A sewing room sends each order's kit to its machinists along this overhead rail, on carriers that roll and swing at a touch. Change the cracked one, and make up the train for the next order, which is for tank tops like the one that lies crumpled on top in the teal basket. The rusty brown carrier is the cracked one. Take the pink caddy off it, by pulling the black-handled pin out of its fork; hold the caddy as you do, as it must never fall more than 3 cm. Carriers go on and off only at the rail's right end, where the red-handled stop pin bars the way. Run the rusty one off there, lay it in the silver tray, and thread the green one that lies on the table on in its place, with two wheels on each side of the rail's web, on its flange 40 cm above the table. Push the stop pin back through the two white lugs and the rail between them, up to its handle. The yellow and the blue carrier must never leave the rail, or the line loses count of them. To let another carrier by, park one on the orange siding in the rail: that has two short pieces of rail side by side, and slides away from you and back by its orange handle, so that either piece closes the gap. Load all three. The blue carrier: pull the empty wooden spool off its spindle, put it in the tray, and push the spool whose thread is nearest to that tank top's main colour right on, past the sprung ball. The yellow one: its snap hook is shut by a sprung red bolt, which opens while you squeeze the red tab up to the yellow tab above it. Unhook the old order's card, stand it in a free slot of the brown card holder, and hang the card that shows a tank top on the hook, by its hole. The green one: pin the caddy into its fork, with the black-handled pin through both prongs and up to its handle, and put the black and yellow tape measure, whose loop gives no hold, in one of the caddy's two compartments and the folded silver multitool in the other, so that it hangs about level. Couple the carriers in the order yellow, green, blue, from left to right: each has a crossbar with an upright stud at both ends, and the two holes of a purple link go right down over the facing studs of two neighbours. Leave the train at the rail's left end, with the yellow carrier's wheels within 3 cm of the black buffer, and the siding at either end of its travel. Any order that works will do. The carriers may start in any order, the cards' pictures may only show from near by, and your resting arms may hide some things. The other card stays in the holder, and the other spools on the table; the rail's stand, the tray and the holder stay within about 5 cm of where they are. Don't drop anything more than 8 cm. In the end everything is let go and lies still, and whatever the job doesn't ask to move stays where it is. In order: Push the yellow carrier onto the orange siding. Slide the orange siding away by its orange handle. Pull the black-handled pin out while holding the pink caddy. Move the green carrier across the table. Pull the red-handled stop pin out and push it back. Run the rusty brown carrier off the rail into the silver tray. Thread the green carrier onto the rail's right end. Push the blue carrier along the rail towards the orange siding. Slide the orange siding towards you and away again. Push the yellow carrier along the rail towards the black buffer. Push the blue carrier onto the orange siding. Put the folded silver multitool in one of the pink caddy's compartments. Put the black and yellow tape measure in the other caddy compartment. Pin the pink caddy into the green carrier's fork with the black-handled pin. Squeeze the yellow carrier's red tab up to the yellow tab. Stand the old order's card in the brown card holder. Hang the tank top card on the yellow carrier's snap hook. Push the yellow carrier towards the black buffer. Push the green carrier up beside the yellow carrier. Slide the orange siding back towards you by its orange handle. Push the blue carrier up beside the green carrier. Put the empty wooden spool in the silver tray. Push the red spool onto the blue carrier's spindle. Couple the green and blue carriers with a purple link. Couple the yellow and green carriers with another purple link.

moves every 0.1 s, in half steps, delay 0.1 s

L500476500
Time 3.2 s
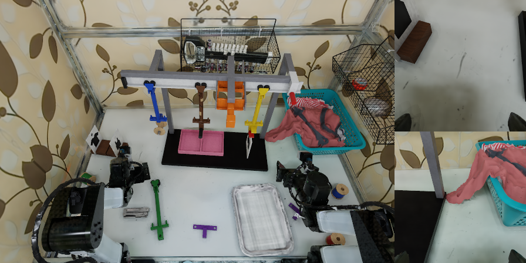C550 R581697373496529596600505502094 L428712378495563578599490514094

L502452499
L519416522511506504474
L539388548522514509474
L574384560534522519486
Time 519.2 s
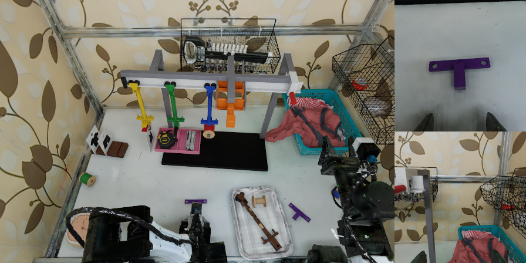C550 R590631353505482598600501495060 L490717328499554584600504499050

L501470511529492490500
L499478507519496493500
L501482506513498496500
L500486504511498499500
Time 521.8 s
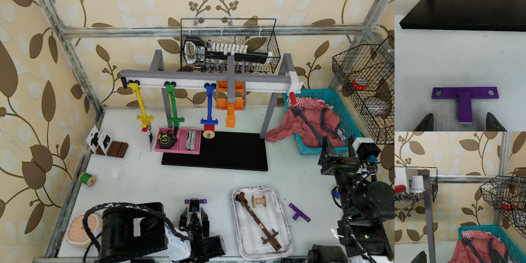C550 R590631353505482598600501495060 L489718337496542591600502503050

L510518522495506494500
L511514519496506491500
L511510514497504490500
L510508511498502492500
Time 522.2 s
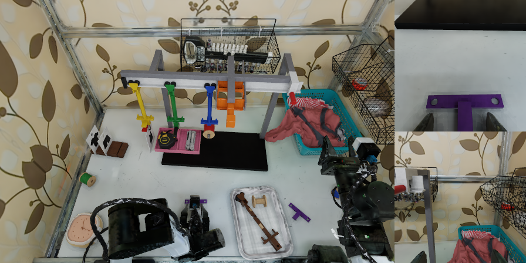C550 R590631353505482598600501495060 L489720340497542591600502503050

L510506506498502492500
L509504505498502492500
L506502504498502492500
L504502505497502493500
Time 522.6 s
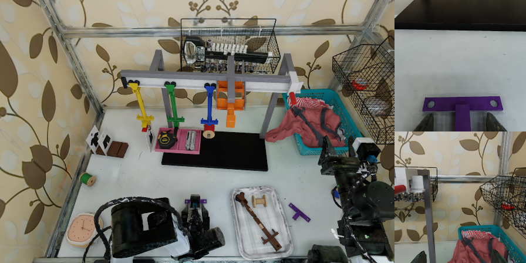C550 R590631353505482598600501495060 L490720341497541591600501502050

L504504503497502493500
L503504501497502495500
L504504498
L502502499
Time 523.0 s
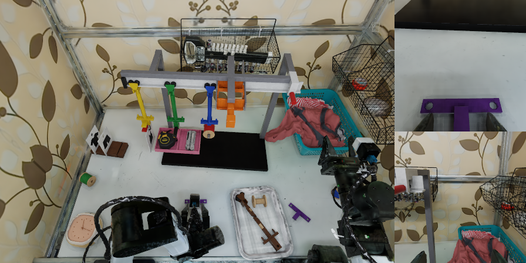C550 R590631353505482598600501495060 L490720341499542591600499502050

hold
hold
hold
L498500501498500501460
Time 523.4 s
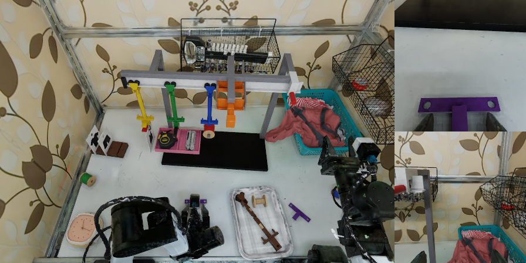C550 R590631353505482598600501495060 L491720341500542591600498501050

L498500501500500500460
L498500501500500500469
L500498500500500500487
L500498500500500500487
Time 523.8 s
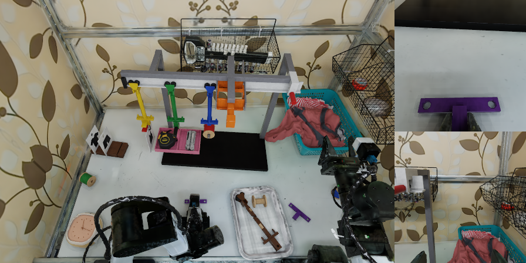C550 R590631353505482598600501495060 L491721341500543590600498501014

L500498500500500500487
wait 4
L500484500
L499470498
L499438507
L501412515
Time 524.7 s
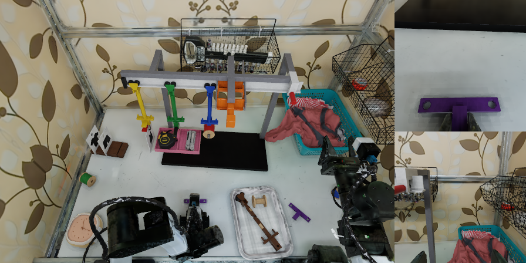C550 R590631353505482598600501495060 L490717341500543590600498501014

L499386543
L498374565502504504490
L496368582501506506490
L499368585500512509490
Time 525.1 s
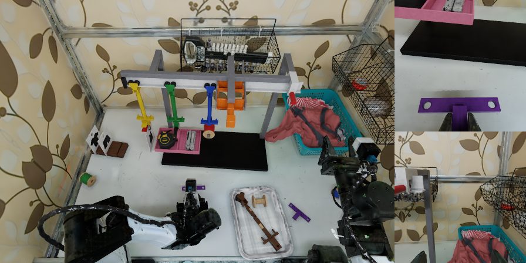C550 R590631353505482598600501495060 L488698350499542591600494504014

L506366586498516510490
L510364584498518510490
L511366582497518508490
L511370577499518507490
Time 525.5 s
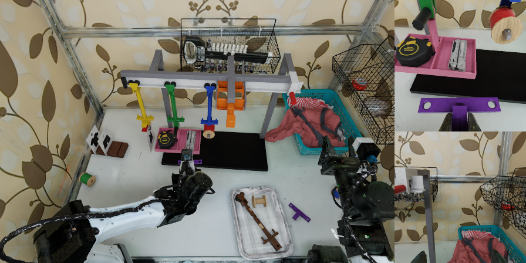C550 R590631353505482598600501495060 L486677366500542591600496502014

L511384568498516505490
L512394561499516503490
L514416551499514503490
L516436548497512504490
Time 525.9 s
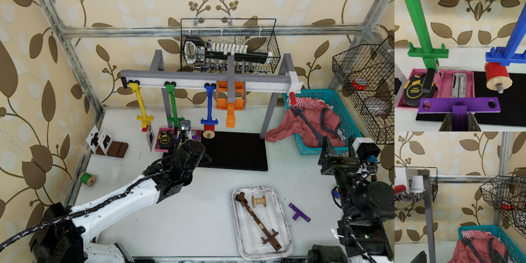C550 R590631353505482598600501495060 L485659377502541591600497498014

L519460544499510503490
L522468545504510498490
L520474541505508496490
L521474539505506493490
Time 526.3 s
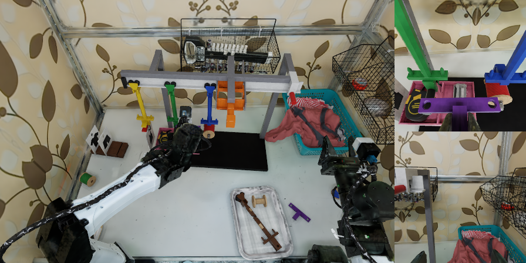C550 R590631353505482598600501495060 L485657382503544590600501496014

L523466533509504491490
L520464528509504491490
L519472520509504491490
L514480515507504492490
